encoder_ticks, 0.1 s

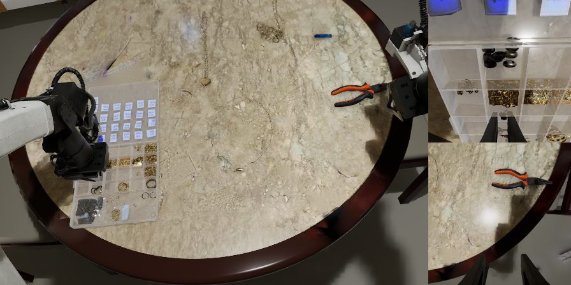R joints 0 102 88 -53 -8 -18, 420 -287 167, 39 14 -91, 34 -94 0, 40. L joints 3 112 70 -49 0 -4, 338 327 16, -1 0 -100, 12 -99 0, 11. Camera 10 -17 727, 50 10 -86, 5 -99 -9
2046,3207,3044,1449,1956,1839,40,2078,3323,2846,1493,2047,2003,11

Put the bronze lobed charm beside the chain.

2046,3207,3044,1449,1956,1839,40,2078,3326,2840,1497,2047,2003,2
